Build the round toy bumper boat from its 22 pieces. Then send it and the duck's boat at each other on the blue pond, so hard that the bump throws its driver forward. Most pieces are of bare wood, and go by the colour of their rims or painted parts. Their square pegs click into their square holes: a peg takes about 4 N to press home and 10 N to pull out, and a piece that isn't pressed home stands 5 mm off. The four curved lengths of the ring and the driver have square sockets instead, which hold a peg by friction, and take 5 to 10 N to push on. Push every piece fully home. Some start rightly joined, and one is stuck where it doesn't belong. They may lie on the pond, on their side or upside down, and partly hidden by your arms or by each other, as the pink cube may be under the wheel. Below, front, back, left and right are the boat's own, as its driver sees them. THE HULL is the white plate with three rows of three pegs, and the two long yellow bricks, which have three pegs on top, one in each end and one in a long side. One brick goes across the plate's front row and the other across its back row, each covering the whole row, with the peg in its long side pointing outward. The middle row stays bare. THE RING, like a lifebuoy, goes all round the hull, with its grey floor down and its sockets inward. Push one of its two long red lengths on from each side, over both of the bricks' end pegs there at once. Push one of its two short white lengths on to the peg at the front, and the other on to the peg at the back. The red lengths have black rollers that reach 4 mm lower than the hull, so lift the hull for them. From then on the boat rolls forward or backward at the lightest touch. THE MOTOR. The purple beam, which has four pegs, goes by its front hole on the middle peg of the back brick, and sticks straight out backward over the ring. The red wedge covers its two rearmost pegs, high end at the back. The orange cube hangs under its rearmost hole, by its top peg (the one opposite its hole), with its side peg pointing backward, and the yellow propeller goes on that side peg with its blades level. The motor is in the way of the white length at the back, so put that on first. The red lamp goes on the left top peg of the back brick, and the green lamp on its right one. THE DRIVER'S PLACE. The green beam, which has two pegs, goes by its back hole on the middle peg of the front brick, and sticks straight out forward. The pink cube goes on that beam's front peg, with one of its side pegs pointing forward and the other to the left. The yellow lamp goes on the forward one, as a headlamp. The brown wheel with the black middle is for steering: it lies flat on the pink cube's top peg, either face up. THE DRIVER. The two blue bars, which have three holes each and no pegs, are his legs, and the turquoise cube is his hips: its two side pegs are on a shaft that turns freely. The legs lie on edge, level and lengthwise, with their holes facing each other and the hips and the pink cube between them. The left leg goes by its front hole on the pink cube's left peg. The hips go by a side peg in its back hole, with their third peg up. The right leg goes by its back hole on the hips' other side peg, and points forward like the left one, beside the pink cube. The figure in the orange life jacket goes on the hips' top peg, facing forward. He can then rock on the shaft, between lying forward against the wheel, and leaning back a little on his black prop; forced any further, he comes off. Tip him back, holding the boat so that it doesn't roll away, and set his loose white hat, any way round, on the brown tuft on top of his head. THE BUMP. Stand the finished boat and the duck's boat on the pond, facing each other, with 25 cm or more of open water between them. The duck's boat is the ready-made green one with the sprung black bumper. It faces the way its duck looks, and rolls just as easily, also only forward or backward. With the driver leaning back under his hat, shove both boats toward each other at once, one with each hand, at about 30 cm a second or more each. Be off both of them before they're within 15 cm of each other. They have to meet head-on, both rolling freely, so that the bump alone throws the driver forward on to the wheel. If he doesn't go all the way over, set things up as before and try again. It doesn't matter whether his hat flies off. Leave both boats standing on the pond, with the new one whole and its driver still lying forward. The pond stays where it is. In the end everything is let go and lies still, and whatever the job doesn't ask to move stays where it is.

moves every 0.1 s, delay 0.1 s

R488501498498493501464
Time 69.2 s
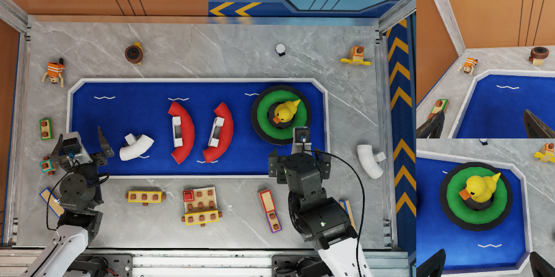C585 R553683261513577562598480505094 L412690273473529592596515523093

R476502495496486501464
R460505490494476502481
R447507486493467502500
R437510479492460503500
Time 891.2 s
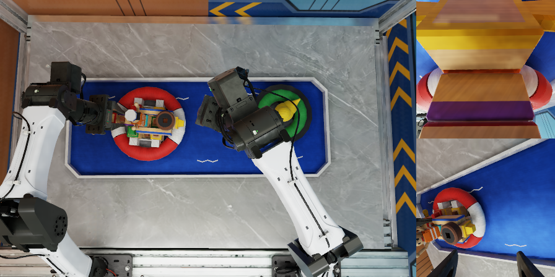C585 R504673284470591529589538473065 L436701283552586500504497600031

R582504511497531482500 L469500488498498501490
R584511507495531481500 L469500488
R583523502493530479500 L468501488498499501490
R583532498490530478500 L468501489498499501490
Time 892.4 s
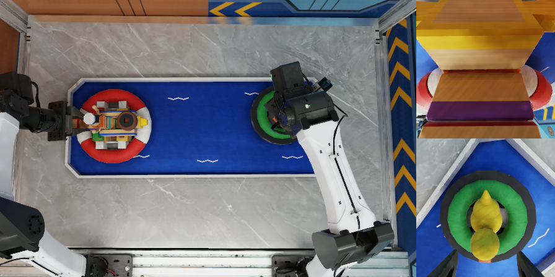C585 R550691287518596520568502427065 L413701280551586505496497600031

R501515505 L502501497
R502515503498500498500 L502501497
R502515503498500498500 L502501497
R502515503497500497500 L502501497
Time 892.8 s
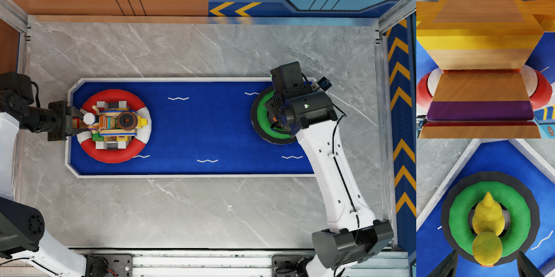C585 R549691288518596521568504427065 L413701280551586505496497600031

R502515501497500497500 L502501497
R503515501497500497500 L502501497
R503515501497500497500 L501501497
R502515501497500497500 L501501498
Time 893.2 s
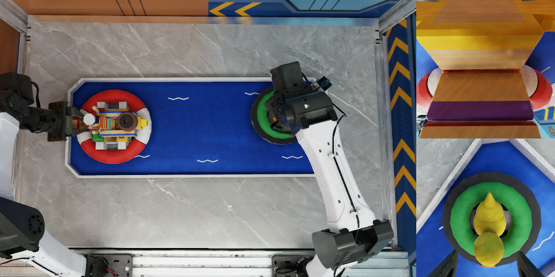C585 R549691288518596521568504427065 L413701280551586504497498600031

R502515501496500497500
R503515501496500497500
R503515501497500497500
R503515501497500497500
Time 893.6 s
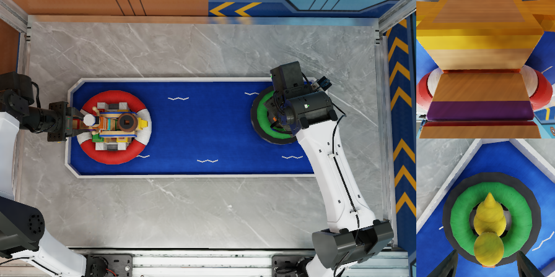C585 R549691288518596521568504427065 L413701279551586503497498600031

R502515501497500497500
R503515501496500497500
R503515501496500497500
R503515501497500497500
R502515501496500497500
R502515501496500497500
R503515501497500497500
R503515501496500497500
R502515501496500497500
R503515501496500497500
R503515501497500497500
R502515501497500497500
R502515501496500497500
R502515501496500497500
R503515501496500497500
R503515501496500497500
R499500498498500498500
R496485496499500498500
R495476496
R497471495
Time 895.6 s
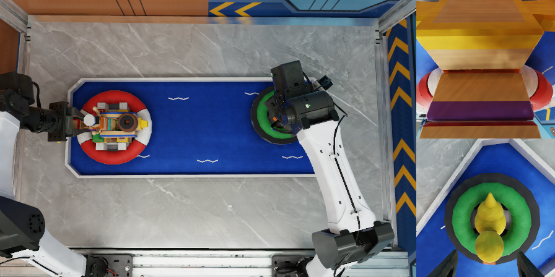C585 R549686288517596523568505426065 L413701279551586503497498600031

R498494495496500496500
R500519494493499495500
R506535496492499495500
R510540498492500495500
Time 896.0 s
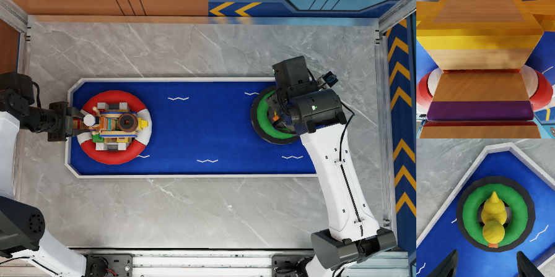C585 R548682288517596524568506427065 L413701279551586503497498600031

R511537503495500496500
R508530506497500496500
R508528507497500497500
R507526507497499497500
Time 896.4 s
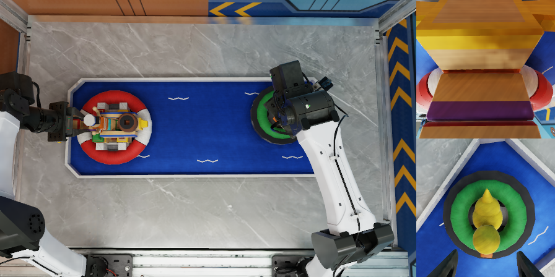C585 R549688287518596521567503426065 L413701279551586503497498600031

R507528505497499497500
R506530503496499496500
R505527502496499497500
R502519503497499497500
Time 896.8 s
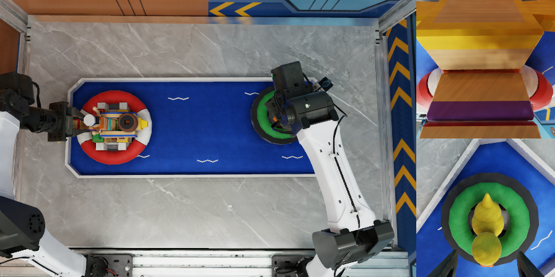C585 R550691288518596521567503426065 L413701279551586503497498600031

R500515502497499498500
R501514501496499497500
R501515501496499497500
R501514501496499497500
R501515501496499497500
R502515501496499497500
R502515501496499497500
R502515501496499497500
R501515501496499497500
R501515501496499497500
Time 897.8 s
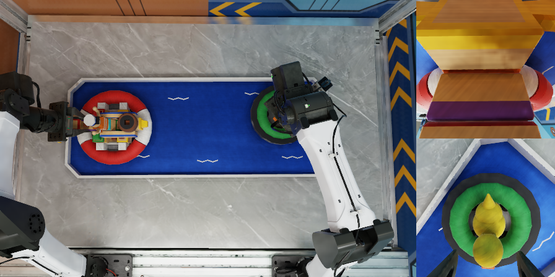C585 R550691288518596521567504426065 L413701279551586503497498600031

R502513500497499498500
R502509500498499498500
R502508500498499498500
R502508500498499498500
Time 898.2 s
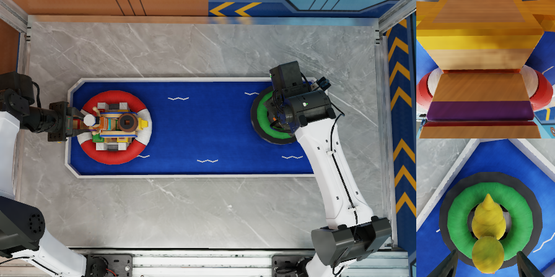C585 R550693288518596520567502426065 L413701279551586503497498600031

R502508500498499498500
R502508500498499498500
R501508500498499498500
R501508500498499498500
R501508500498499498500
R502508500498499498500
R502508500498499498500
R502508500
R502506500
R502506500
R501506500
R501506500
R505512501
R508519503498500497500
R508522503498500497500
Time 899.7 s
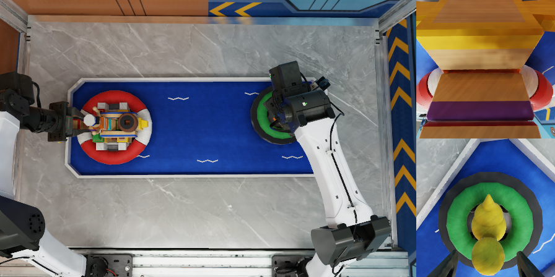C585 R550693288519596520568502427065 L413701279551586503497498600031

R508523503498500497500
R508523503
R507523504
R507523504
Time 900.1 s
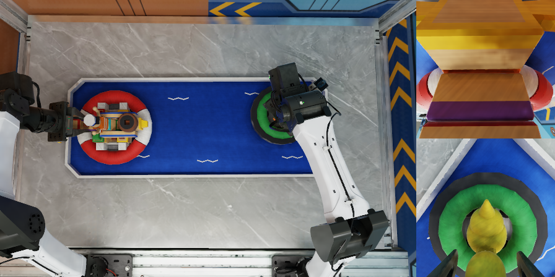C585 R551699289520596519568500427065 L413701279551586503497498600031

R507523504
R506519503
R505517503
R505516503
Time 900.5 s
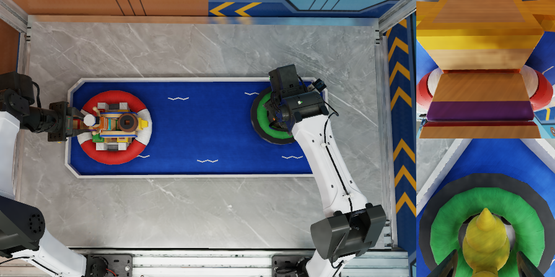C585 R552703290520596519568500427065 L413701279551586503497498600031

R505517502
R503512501499500500500
R500507499
R500505499
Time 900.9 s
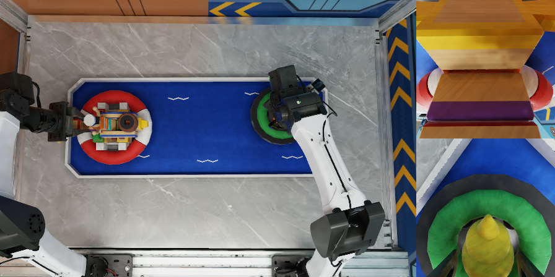C585 R552705290520596520568501427065 L413701279551586503497498600031

R500505499
R500504499
R500504499
R500504499
R500504499
R500504499
R500504499
R500504499
R500502499
hold
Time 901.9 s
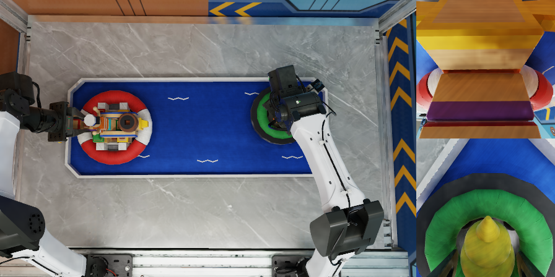C585 R552705290520596519568500427065 L413701279552586503497498600031

hold
hold
R500501500500500500460
R500500500500500500460
R500500500500500500460
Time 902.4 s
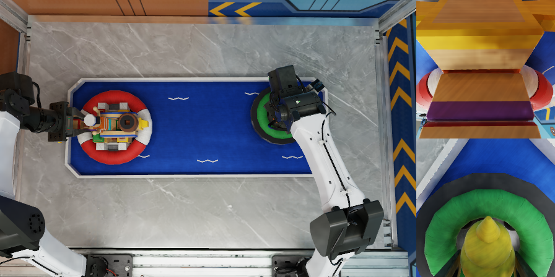C585 R552706290520596519568500427056 L413701279552586503497498600031

R500501499500500500460
R500501500500500500460
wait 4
R501490499500501500490
R502479499501503500490
R505472497501508500490
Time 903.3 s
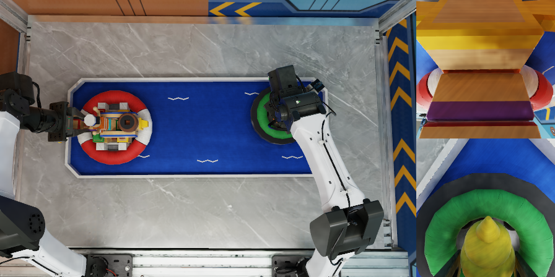C585 R552706290520596519568500427056 L413701279552586503497498600031

R509465496501513500490
R511462493502519501490
R513459493504523501490
R513462493506526501490
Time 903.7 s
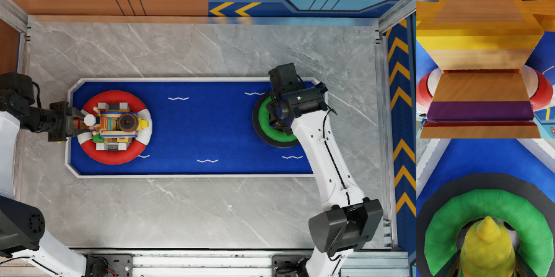C585 R554703287522597511558496419056 L413701279552586503497498600031

R512464492506527500490
R512472490505528499490
R512476488505528499490
R513482489505528498490
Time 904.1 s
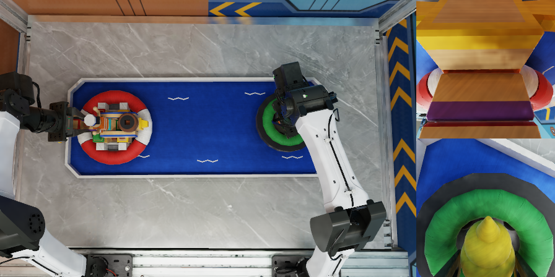C585 R556701284524597504537495407056 L413701279552586503497498600031

R514485489505527497490
R513489491505525497490
R512491492506522497490
R510488496506516497490
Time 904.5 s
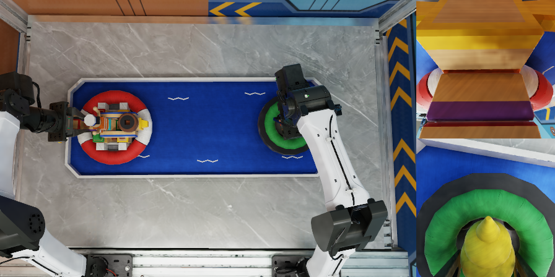C585 R558703281525597500515496401056 L413701279552586503497498600031

R509487498505511497490
R508485502506508497490
R508487502505506497490
R508488500504505497490
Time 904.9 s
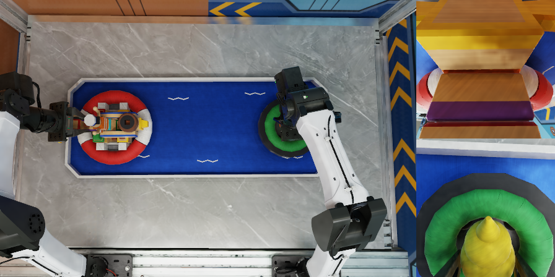C585 R559705280526597499507497400056 L413701279552586503497498600031

R506485499503503498490
R503485499503501498490
R503484499
R503484499
